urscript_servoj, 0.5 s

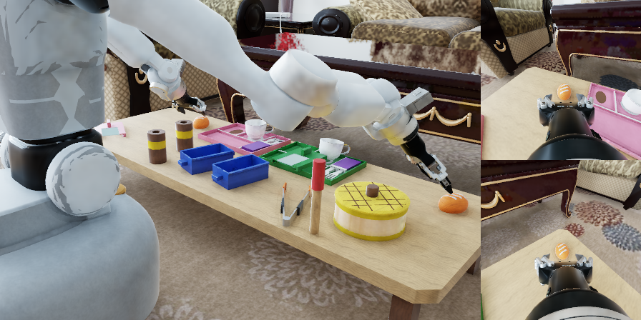R joints -11 49 -16 54 92 -25 44, 669 -566 260, 49 -41 -77, -64 -77 1, 86. L joints 153 53 -79 -73 -133 -18 -42, 701 332 253, 71 30 -64, 38 -92 0, 81. Camera -434 -880 733, 70 61 -37, 66 -75 1
servoj([-0.1971, 0.8534, -0.2756, 0.9500, 1.6015, -0.4376, 0.7746]) # right
rq_move(37) # right
servoj([2.6738, 0.9275, -1.3780, -1.2732, -2.3161, -0.3079, -0.7387]) # left
rq_move(52) # left

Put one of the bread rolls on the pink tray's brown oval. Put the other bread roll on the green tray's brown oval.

servoj([-0.0908, 1.0146, -0.3128, 0.5943, 1.5298, -0.3727, 0.6557]) # right
servoj([2.7697, 1.0016, -1.3947, -1.0568, -2.3398, -0.2549, -0.6180]) # left
rq_move(53) # left
